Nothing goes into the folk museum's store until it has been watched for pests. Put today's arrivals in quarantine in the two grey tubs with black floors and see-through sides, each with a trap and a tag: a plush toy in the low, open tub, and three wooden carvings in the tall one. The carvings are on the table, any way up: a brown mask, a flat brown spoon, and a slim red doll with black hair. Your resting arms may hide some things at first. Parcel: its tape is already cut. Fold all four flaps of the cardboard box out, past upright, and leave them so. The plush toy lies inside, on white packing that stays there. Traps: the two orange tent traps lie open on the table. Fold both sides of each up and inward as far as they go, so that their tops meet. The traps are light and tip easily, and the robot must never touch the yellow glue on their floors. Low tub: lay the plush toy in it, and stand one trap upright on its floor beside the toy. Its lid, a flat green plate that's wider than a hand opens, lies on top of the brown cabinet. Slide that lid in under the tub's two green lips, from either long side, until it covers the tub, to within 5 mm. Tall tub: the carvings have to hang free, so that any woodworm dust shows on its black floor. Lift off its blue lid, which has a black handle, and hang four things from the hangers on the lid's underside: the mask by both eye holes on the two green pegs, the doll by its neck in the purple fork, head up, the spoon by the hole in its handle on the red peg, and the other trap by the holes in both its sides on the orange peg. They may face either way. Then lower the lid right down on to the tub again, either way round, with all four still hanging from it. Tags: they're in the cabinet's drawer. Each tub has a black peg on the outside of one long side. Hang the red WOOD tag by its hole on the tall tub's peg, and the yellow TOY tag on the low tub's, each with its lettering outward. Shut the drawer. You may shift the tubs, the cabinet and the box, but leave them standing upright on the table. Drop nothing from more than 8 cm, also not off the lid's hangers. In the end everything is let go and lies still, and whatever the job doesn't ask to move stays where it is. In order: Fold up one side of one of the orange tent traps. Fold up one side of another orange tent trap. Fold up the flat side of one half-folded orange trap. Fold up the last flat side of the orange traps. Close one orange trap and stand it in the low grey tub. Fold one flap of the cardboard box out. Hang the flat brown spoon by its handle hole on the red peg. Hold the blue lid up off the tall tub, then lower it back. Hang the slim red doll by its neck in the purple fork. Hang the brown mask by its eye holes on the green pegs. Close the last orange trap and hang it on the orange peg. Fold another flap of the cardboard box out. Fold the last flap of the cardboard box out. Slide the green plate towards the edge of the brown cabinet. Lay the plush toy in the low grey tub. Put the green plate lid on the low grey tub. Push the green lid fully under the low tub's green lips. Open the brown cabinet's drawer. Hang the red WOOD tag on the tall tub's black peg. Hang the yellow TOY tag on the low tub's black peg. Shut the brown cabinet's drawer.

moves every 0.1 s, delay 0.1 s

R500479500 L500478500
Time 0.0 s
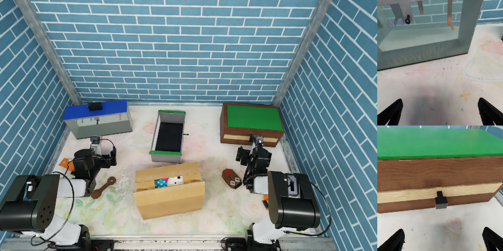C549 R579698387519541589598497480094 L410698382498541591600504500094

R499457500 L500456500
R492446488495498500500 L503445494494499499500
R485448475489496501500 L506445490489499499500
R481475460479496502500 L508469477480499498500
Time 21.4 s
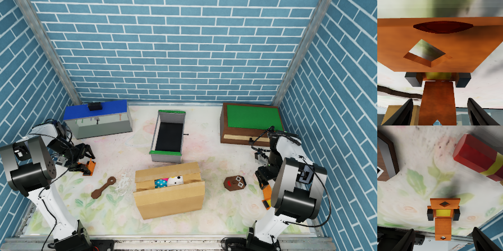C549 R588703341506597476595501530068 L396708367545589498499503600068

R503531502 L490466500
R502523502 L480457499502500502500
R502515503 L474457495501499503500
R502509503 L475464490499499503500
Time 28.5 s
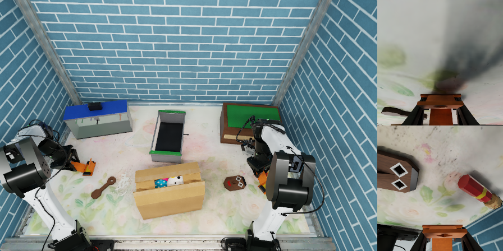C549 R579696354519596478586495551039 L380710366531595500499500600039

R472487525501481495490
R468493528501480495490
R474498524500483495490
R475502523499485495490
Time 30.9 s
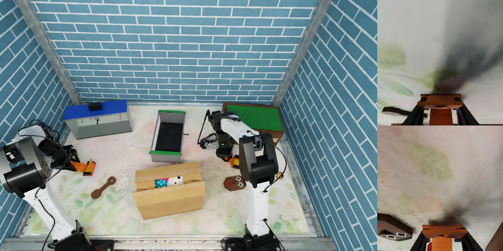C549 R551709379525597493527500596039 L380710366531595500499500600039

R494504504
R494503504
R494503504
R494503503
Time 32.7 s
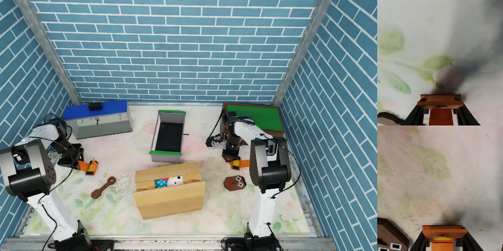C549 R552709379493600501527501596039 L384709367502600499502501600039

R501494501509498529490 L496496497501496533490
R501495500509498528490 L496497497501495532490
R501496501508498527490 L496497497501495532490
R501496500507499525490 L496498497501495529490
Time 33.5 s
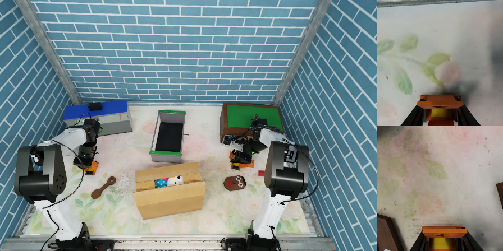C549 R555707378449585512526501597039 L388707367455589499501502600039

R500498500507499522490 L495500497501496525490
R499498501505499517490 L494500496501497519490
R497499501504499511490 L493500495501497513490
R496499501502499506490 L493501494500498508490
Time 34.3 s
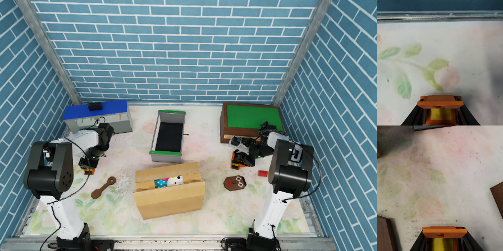C549 R556707378433573517525501597039 L387707367436577499498500600039

L497500496
L499501497
L500500498
hold
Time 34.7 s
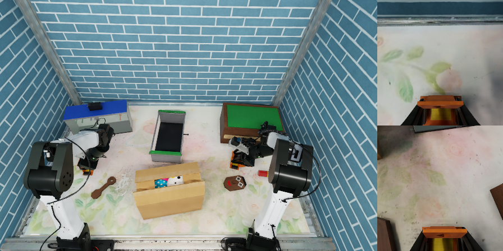C549 R556707378432572517525500597039 L387707366434575498497500600039

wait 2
R500499500500500500530 L501501499500500500530
R500499500500500500530 L501500499500500500530
R499499500500500500527 L500500499500500500527
L500498502
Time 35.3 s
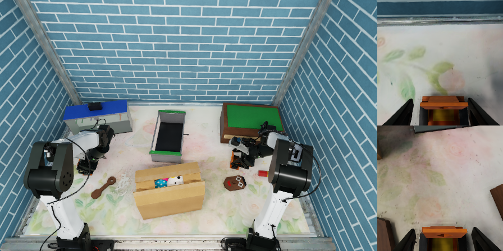C549 R556707378432572517525500597067 L387707365434575497497501600067

R507487498 L508485503
R515474496 L516472503501500499500
R529465493499501498500 L517453505501504496500
R540458492500501495500 L515440506501507493500
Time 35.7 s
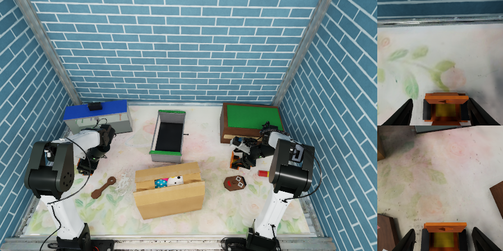C549 R559704378432572517526501597068 L389703366434575497498503600068

R543471486498499492500 L507446502500510491500
R543485479497498490500 L502456500498514490500
R541498475495497488500 L500470499496516490500
R529501479495496490500 L500481500496513492500
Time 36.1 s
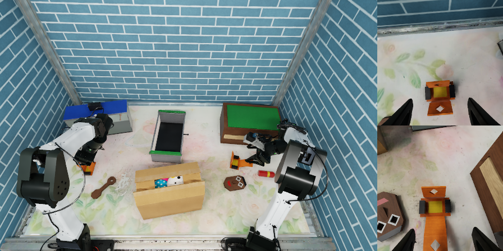C549 R573698376436574520528499596068 L391691366440580502508504600068

R517500486496496492500 L503484505497516491526
R507500492496496494500 L506483509497520490526
R504501493496497495500 L507483511497524488514
R504500494496498496500 L507484513498526488500
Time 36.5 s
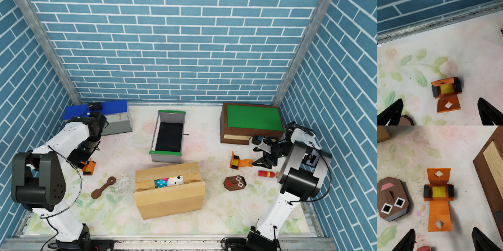C549 R577698373439577518527498596068 L391690365448585502523512597093

R503500495496499496500 L508486514499528488500
R502500496497499497500 L509488515499529489500
R501501497498499498500 L507488514500530490500
L506489512500530491500
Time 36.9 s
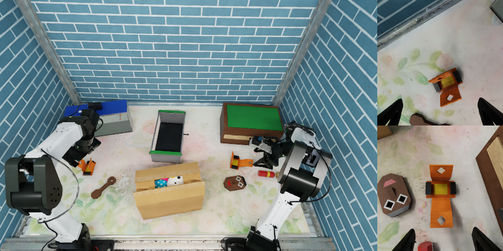C549 R578698372441579516526500597068 L392690366458590505544515588093

L503487510501531492500
L502486509501532492500
L502484508503532493500
L503482508504532494500
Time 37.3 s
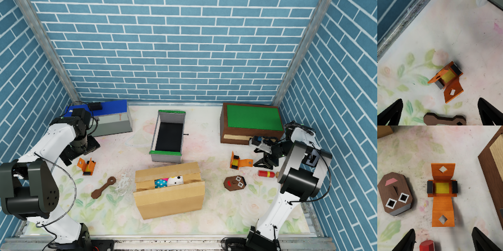C549 R578698372441579515525501597068 L391689365469595510569515571093

L504483508505533494500
L505483509506533494500
L505486509507533494500
L505489509507533494500
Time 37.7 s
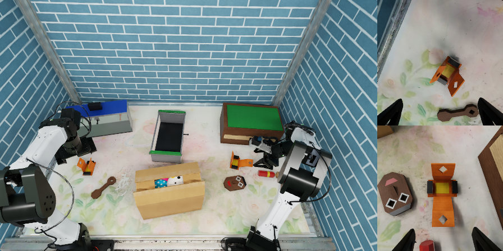C549 R578698372441579515525501597068 L391687364480597515587511549093

L505493510508533494500
L504496510508533495500
L505494512509525496500
L504493513509520497500
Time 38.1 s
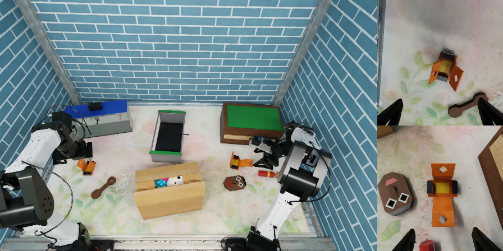C549 R578698372441579515525501597068 L391690362490598516596505527093

L503492514510516498500
L501494512510515498500
L500496511509514498500
L500496512509513498500
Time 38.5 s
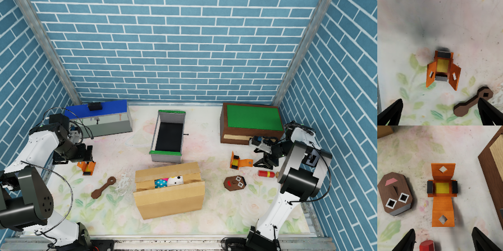C549 R578698372441579515525501597068 L391692361496599517599502512093

L500494513509512499500
L501493513509509499500
L501492513509506500500
L501491514509504500500
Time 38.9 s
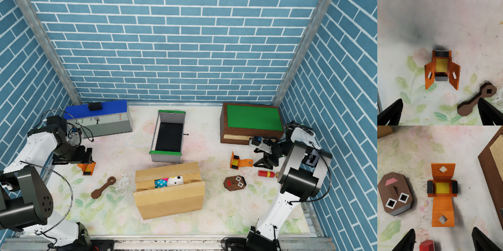C549 R578698372441579515525501597068 L391693361499598518600501505093

L500490514509503500500
L500490514509503500500
L500490514509503500500
L500490512508502500500
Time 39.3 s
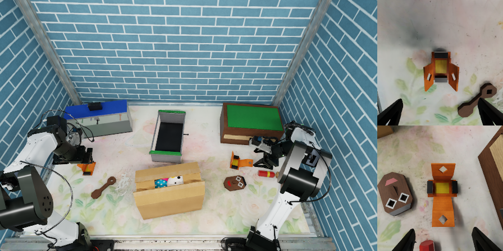C549 R578698372441580515525501597068 L392693363499598520600500503093

L500491508506501500500
L500493505504501500500
L499496502
hold
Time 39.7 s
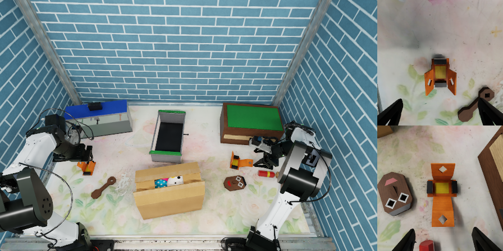C549 R578698372441580515525500597068 L392691365500597525600500502093

hold
hold
hold
R494509502 L501510502
R490517503 L502519504
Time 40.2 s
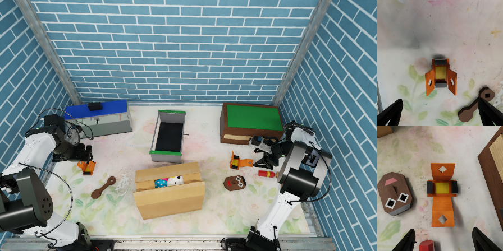C549 R578698373441580515525500597068 L391691365500597525600500502093

R488520502 L503522503
R490522501 L502524503
R494519502 L501523504
R495517502 L501523504
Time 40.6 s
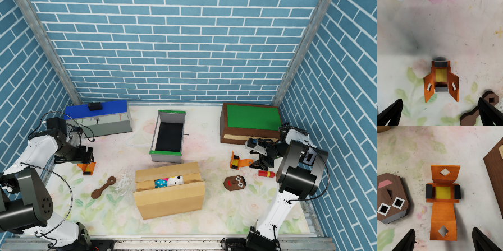C549 R574704373441579514523499597068 L391695365499596527600500502093

R496512501 L502521503
R496511501 L502519502
R496510500 L502518502
R496512499498502502500 L503519501
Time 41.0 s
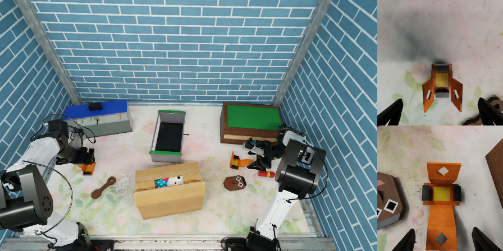C549 R573706374441580515523498597068 L391698366499596528600501502093

R495512498497502502500 L503520501497499500500
R495512499498502502500 L503520500497499500500
R496509498 L503518500497499500500
R496506498 L502515499497499500500
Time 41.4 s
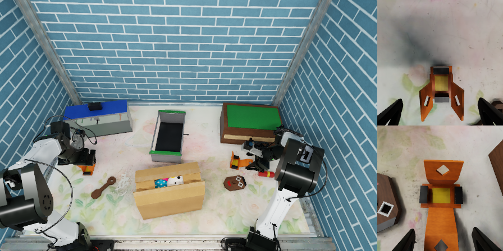C549 R572709374441579515523499597068 L391701367499596528600501501093

R498504498 L502513499497498500500
R498504497498502501500 L502512498497498500500
R498504496497502501500 L502512498496498500500
R498504496497502501500 L502511497496499500500
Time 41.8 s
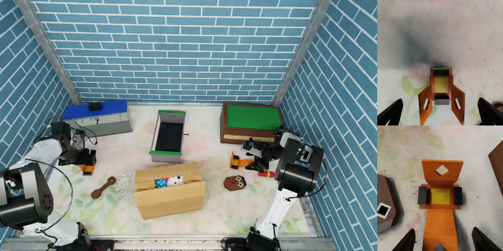C549 R572710375441579516523498597068 L392702367499596528600501501093

R498502497 L501510497497499500500
R499501498 L500506498
L499502499
hold
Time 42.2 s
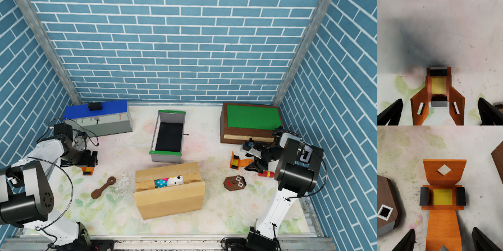C549 R572710374440579515525501597068 L392704366500597526600500502093

hold
hold
R500500500500499500460 L500500501500500500460
R500500500500499500460 L500500500500500500460
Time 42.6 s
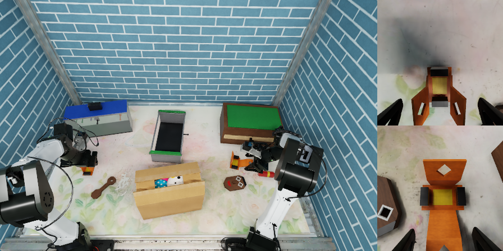C549 R572710374440579515525501597049 L392704366499597526600500502075

R500500500500500500460 L500500501500500500460
R500500500500499500463 L500499501500500500460
R500500500500499500463 L500499501500500500460
R500500500500500500463 L500499501500500500475
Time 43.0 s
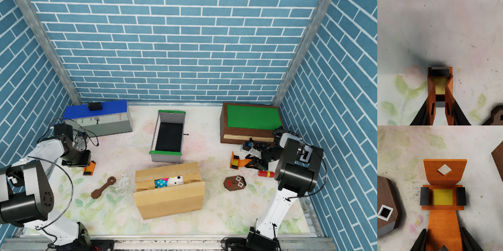C549 R571710374440579515525501597039 L392705366499597525600500502008

L500499501500500500492
L500498501500500500495
L500498501500500500495
L500498501500500500495
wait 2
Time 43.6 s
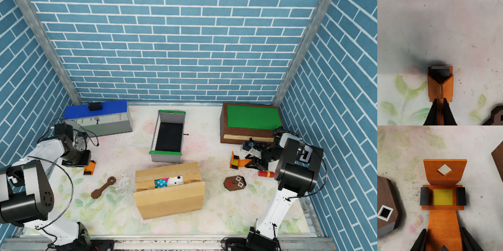C549 R571710374440579515525501597039 L392705366499597525600500502006

hold
hold
hold
hold
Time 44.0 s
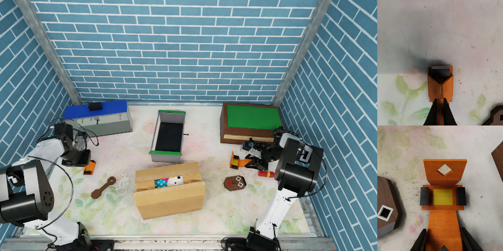C549 R571710374440579515525501597039 L392704366499597525600500502006

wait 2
R499498500498500491490 L500485500
R498496500496500483490 L501471500
R498495500494500476490 L512464506501507498495
R501495500493501472490 L523465510502513497495
R507496500495503476490 L524475506501513496495
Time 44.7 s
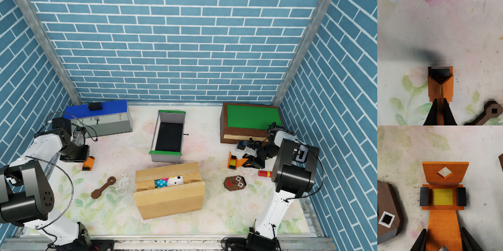C549 R567710374451587509521502598039 L393696370500596526600501499006

R511496501496504475490 L530483507500517495495
R511496501495504474490 L534487509500520494495
R512497501496504476490 L531490509500519494495
R511497502495504475490 L535490511501521493495
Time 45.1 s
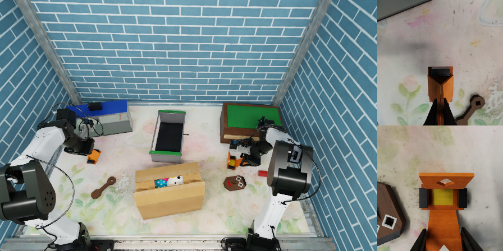C549 R566709374468594505521502598039 L402690374507596527598498483006

R511497501495504474490 L537489511502522493495
R512498501496504476490 L532490510502519494495
R512498501496504475490 L536489510503521493496
R511498501496504475490 L537488510503522493495
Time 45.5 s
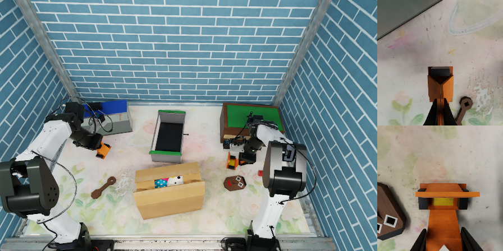C549 R565708375485599501521502598039 L411686378516595527594494466006

R512498501497504477490 L532490508502519494495
R512499501496504478490 L536489509503521493495
R511499501496504479490 L539489508503522493496
R512499501497504482490 L533492506502519493495
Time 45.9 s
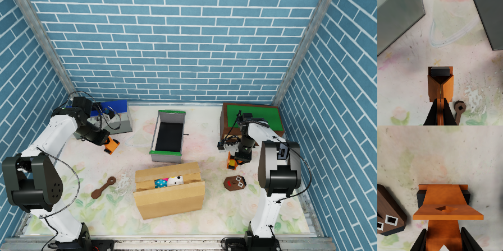C549 R564708375502600497522502598039 L421683382524593526586492449006

R512499501497503481490 L538492506503521493496
R511500501497503480490 L540492505503522492496
R511500501497503481490 L535492504503519493495
R511500501497503480490 L539491505504521493496
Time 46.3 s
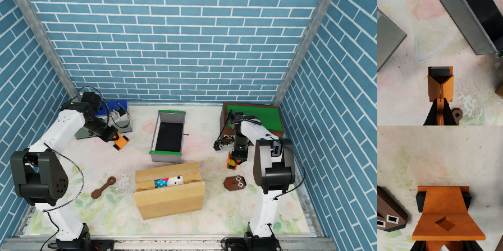C549 R563708375514599494522502597039 L430680385532592524576491436006

R511500501497503480490 L541490505504522492496
R511500501498503482490 L536491505504520493496
R512500500499502486490 L539490504505521492496
R513500500500502490490 L540488503506522492496
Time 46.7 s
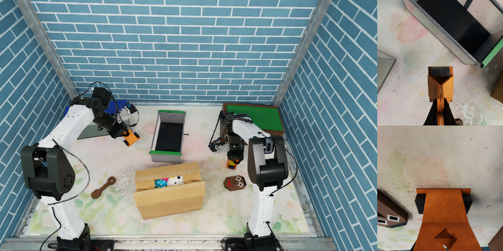C549 R562708375526596492523502597039 L440678388539589522563491423006

R513500500500502492490 L534488503505519492496
R512500500500502493490 L538486503506520492496
R511500500500502494490 L540486502507521491496
R509500500500501495490 L534488501506518492496
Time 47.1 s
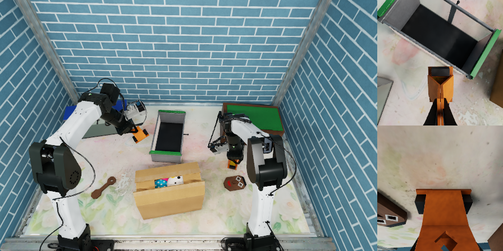C549 R563708376531595492524501597039 L452674391547586519546495411006

R506500500500500497490 L539490499506521492496
R504500500 L542491497506523492496
L535493497504519492496
L538498492503521492496
